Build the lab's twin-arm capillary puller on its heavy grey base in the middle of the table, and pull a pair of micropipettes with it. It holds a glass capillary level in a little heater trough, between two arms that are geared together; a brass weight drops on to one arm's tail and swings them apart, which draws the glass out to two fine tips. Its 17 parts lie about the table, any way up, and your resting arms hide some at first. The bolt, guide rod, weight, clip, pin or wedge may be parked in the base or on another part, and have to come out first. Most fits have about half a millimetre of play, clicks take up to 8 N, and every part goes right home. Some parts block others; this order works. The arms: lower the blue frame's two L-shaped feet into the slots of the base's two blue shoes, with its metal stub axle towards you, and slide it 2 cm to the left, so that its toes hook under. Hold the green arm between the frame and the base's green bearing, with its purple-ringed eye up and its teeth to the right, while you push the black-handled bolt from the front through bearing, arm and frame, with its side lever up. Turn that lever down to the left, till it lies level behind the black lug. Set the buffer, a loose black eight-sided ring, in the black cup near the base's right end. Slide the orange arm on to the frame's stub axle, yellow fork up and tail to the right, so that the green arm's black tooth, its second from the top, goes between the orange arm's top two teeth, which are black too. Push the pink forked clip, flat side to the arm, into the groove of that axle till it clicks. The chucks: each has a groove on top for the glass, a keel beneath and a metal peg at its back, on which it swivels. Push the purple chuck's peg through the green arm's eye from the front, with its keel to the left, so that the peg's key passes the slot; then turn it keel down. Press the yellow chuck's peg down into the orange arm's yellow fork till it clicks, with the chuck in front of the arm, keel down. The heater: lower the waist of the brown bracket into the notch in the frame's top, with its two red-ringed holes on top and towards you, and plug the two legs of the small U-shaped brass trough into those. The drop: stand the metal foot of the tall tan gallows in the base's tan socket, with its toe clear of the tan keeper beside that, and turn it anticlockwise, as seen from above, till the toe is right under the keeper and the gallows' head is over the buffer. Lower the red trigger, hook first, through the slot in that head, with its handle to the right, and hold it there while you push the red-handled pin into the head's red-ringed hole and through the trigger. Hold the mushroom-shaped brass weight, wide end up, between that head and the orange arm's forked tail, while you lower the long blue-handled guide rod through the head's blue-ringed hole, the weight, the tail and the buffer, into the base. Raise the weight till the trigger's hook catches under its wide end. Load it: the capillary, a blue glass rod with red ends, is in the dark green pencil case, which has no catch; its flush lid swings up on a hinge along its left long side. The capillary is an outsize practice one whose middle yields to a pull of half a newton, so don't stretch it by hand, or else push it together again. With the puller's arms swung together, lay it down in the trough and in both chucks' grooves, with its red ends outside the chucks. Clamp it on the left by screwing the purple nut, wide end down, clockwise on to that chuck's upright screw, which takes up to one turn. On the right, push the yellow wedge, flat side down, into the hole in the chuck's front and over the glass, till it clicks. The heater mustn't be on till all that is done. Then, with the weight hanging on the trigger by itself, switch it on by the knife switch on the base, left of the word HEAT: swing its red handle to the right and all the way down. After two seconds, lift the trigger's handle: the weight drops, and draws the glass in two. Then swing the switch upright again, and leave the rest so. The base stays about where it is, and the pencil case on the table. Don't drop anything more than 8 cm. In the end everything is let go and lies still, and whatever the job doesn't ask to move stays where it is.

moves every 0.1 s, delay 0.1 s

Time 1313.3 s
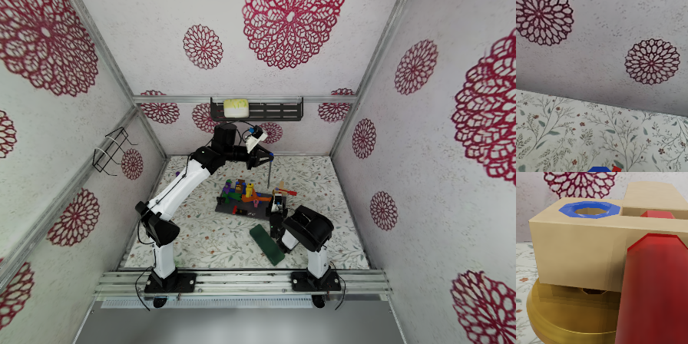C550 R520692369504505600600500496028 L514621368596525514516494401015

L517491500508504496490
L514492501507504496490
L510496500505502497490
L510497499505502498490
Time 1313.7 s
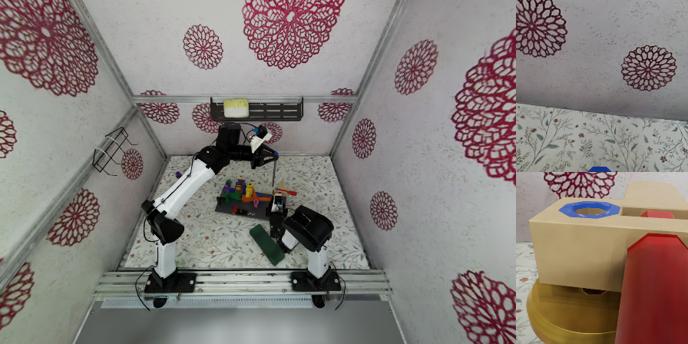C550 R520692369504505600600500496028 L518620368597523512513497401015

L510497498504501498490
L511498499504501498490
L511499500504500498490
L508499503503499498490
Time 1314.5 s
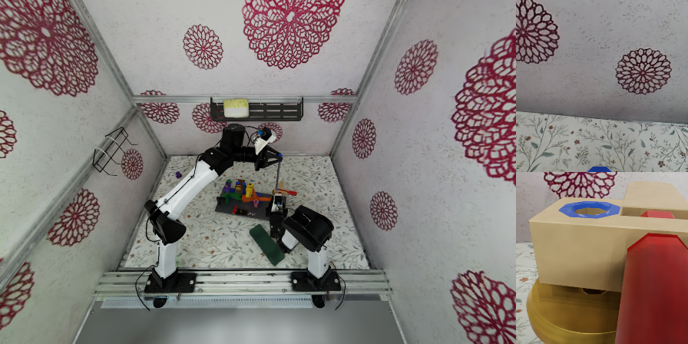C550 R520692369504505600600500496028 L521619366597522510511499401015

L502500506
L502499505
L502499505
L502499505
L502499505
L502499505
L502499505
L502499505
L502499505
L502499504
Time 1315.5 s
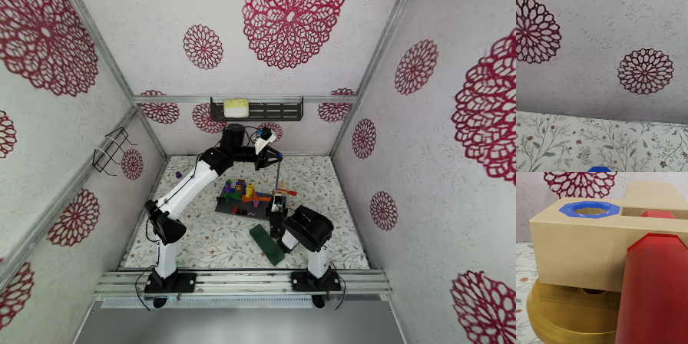C550 R520692369504505600600500496028 L521619366597522511512499401015

L502499503
hold
hold
hold
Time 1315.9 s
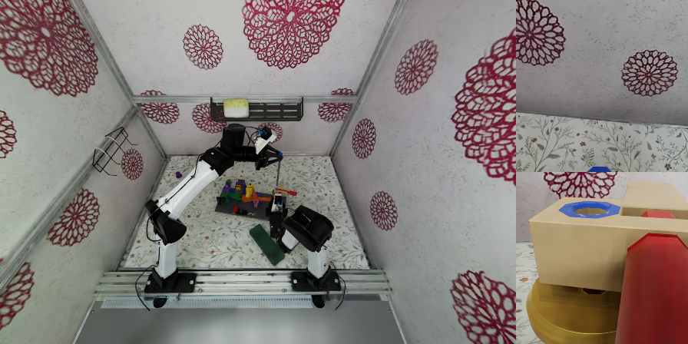C550 R520692369504505600600500496028 L521619367597521512513501401015

hold
L500503500
L500505499
L500509500
L499511499
L498504497
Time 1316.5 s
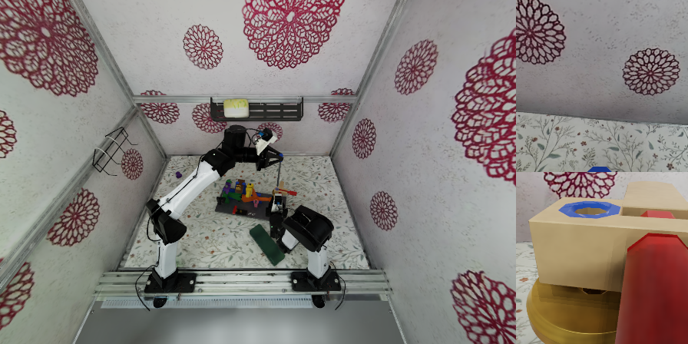C550 R520692369504505600600500496028 L522622368597521512513500401015

L497501496
L496497495
L495495494
L494491493
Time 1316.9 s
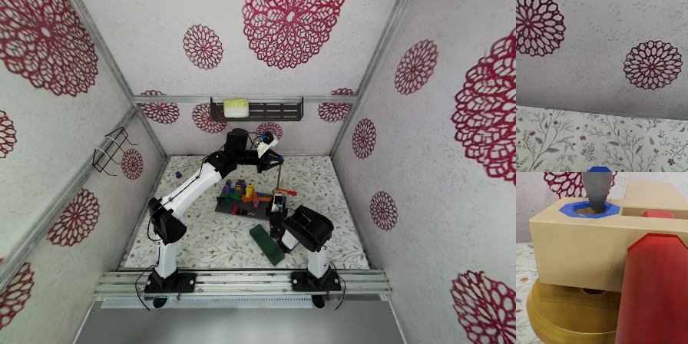C550 R520692369504505600600500496028 L523628369597523512513499401015

L494486493503501498490
L493484492503501498490
L493484492503501498490
L494484492503501498490
L494484492502501498490
L494484492502501498490
L494484492502501498490
L494484492502501498490
L494484492502501498490
L494485492502501498490
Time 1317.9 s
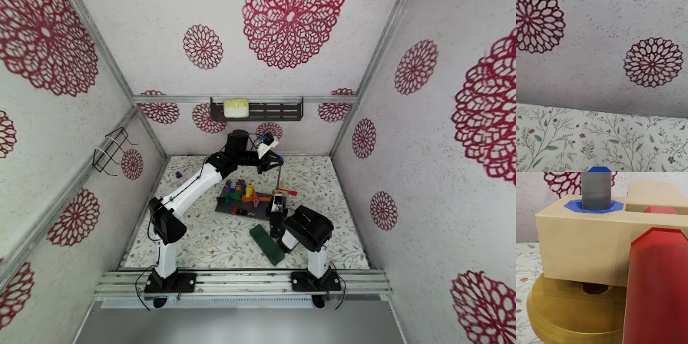C550 R520692369504505600600500496028 L523628369597523512513499401015

L495486492502501498490
L496491494
L498497496
L499501498
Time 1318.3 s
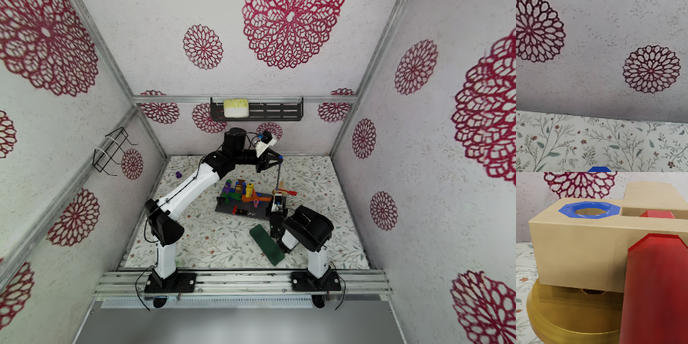C550 R520692369504505600600500496028 L522623367597521513513501401015

L500503498
L500502498
L500502498
L500502498
L500502498
L500502498
L500502498
L500502498
L499502499
hold
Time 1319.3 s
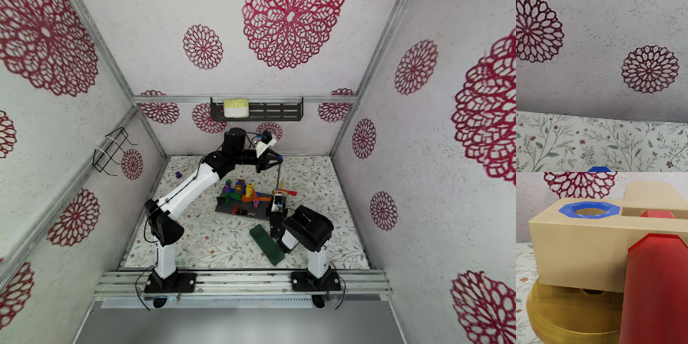C550 R520692369504505600600500496028 L522624367597521512512501401015

hold
hold
hold
hold
hold
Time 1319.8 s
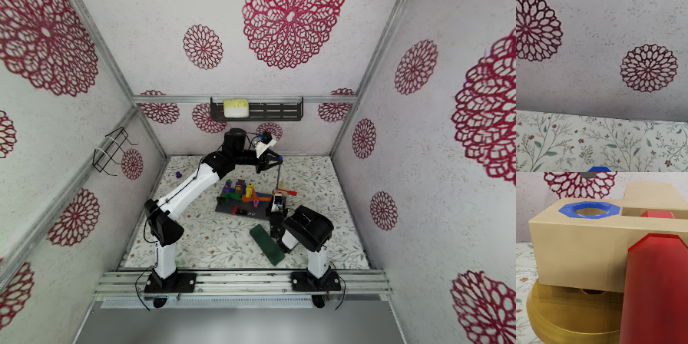C550 R520692369504505600600500496028 L522624367597521512512500401015

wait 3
L500501501
hold
L500502501500499500490
hold
hold
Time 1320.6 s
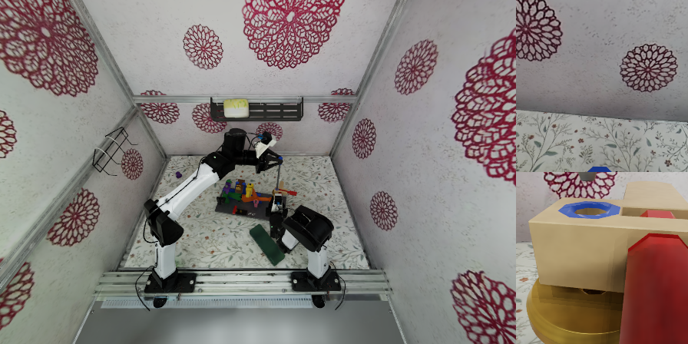C550 R520692369504505600600500496028 L522624367597521512512500401015

L500500501501498499490
hold
L499500502
L499499503501497499490
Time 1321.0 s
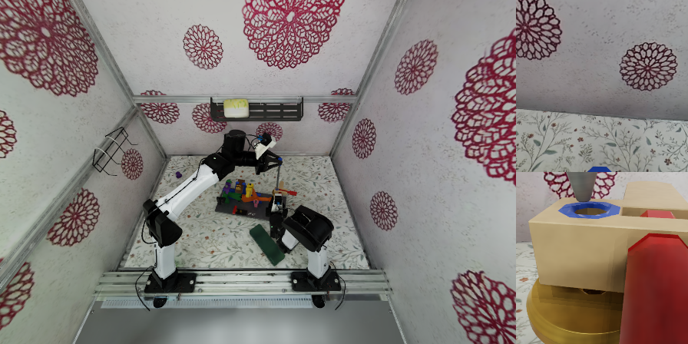C550 R520692369504505600600500496028 L522625366597521512512501401015

L499500503500497500490
L499500504500497500490
L500500504500497500490
L500500504500497500490
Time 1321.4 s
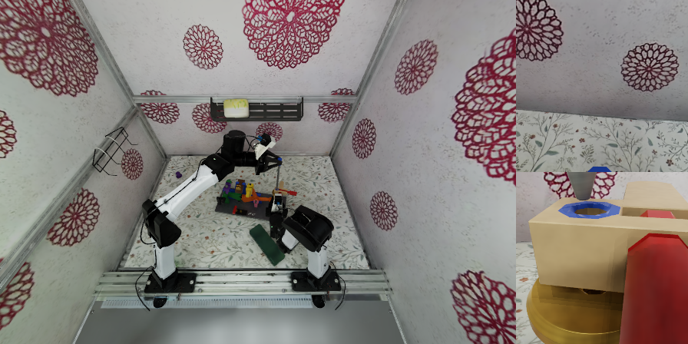C550 R520692369504505600600500496028 L521625366597520512512501401015

L500500503499497500490
L500500503
L500500503
L500500503
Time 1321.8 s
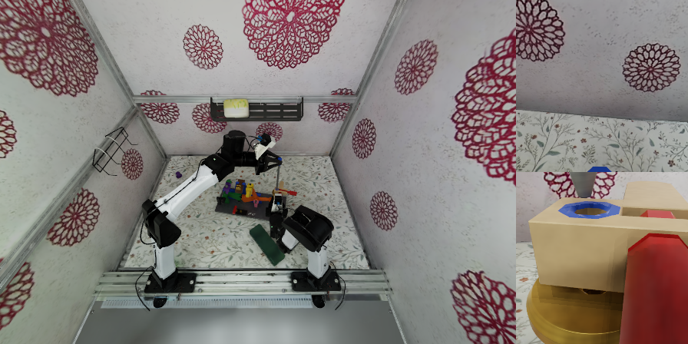C550 R520692369504505600600500496028 L521625367597520513513502401015

L500501503
L500500502
hold
hold
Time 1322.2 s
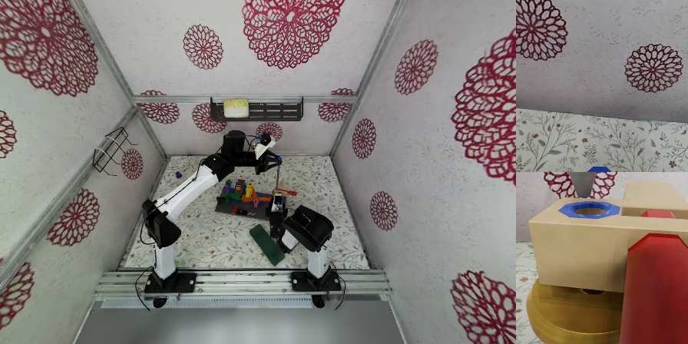C550 R520692369504505600600500496028 L521625367597520514514501401015

hold
L500502501
L500503501
L500504501
L500503501
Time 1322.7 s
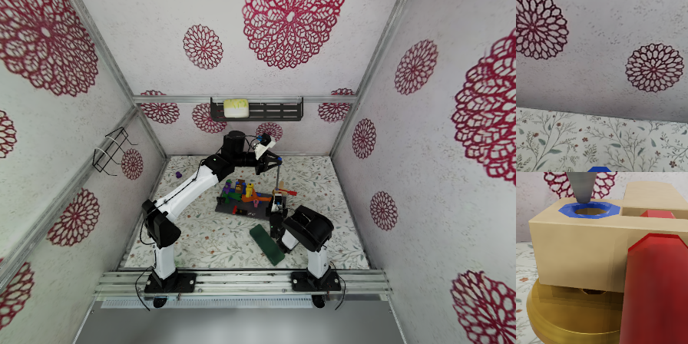C550 R520692369504505600600500496028 L521626367597520515515501401015

L500503501
L500502500
L500502500
L500502500
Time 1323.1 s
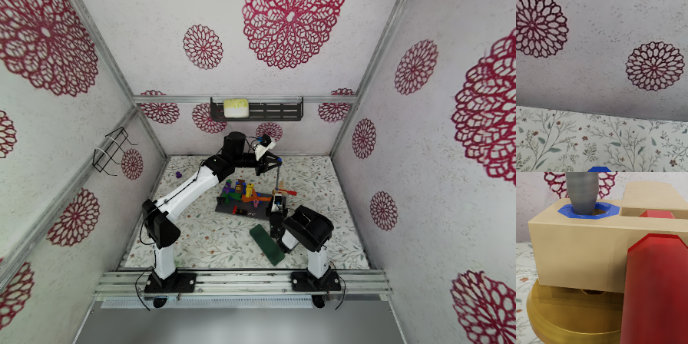C550 R520692369504505600600500496028 L521627367597520515515500401015

L500502501
L500503501
L500503501
L500503500
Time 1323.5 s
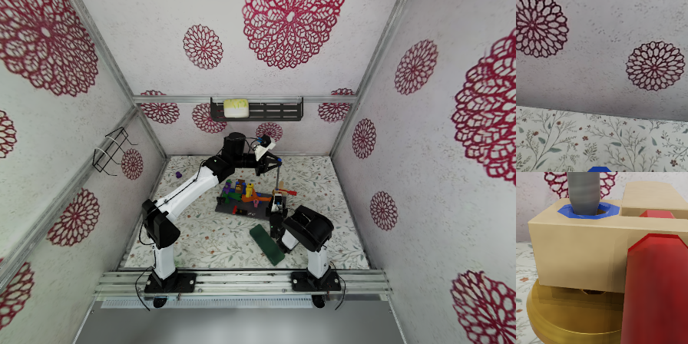C550 R520692369504505600600500496028 L521628367597520515515501401015

hold
hold
hold
hold
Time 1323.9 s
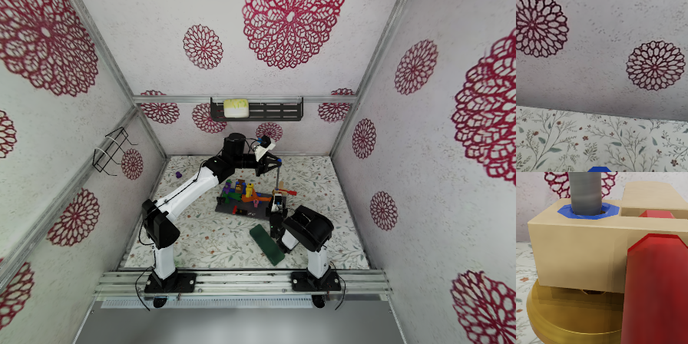C550 R520692369504505600600500496028 L521628367597520515515501401015

L500504500
L500507500
L500508501
L501509501
L501510500
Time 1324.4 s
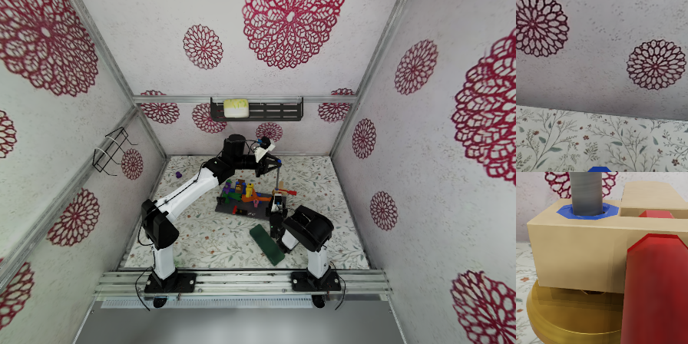C550 R520692369504505600600500496028 L521629367597520515515501401015

L501509500
L501508500
L501508499
L500507499
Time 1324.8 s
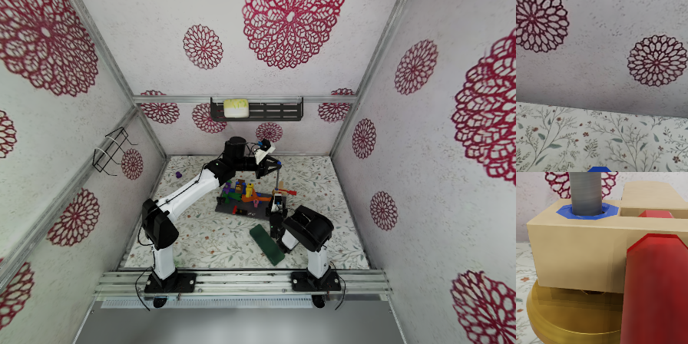C550 R520692369504505600600500496028 L521632367597520515515501401015

L500507499
L501508499
L501508499
L501506500
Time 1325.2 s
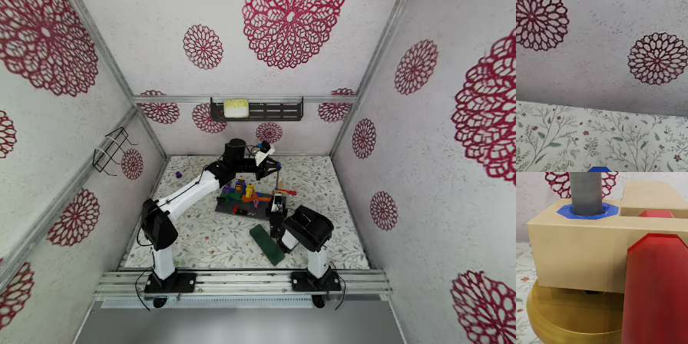C550 R520692369504505600600500496028 L521634367597520515515501401015

L501504500
L501502500
L500502500
L500502500
L500502500
L500502500
L501502500
L501502500
L501502499
L500502500
L500502500
L500502500
L501502500
L501502499
L501502499
L500502500
L500502500
L501502500
L501502499
L501502499
L501502500
L500502500
L500502500
L500502500
L500505500500501500509
L500507500
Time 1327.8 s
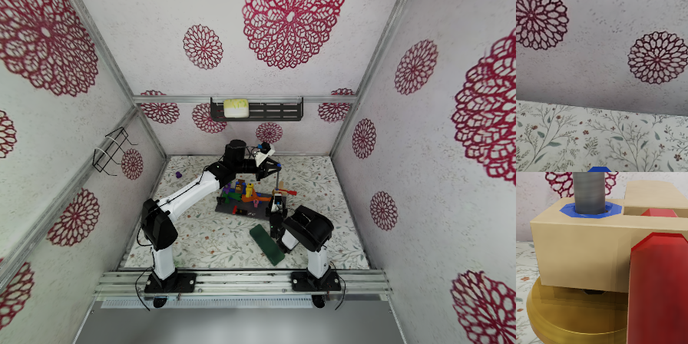C550 R520693369504505600600500496028 L521635367597520515515501401015

L500509500
L500509500500502500500
L500506499
L500506499501503500500
